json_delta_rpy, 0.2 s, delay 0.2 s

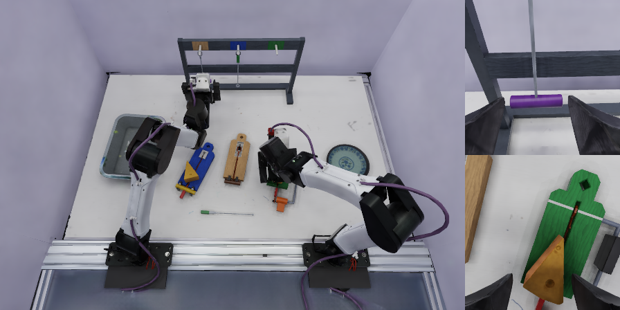R 253 -128 55, 53 5 -84, 11 -99 1, 70. L 584 123 131, 99 1 14, 1 -100 0, 74. Camera -148 8 966, 46 1 -89, 0 -100 -1

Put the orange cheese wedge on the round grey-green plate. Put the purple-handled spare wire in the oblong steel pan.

{"right": {"rotation": {"roll": 0.1, "pitch": 0.1, "yaw": 0.2}, "grip": 0.77}, "left": {"position": {"x": 0.3, "y": -0.8, "z": -1.8}, "rotation": {"roll": 0.0, "pitch": 0.3, "yaw": -0.2}, "grip": 0.82}}
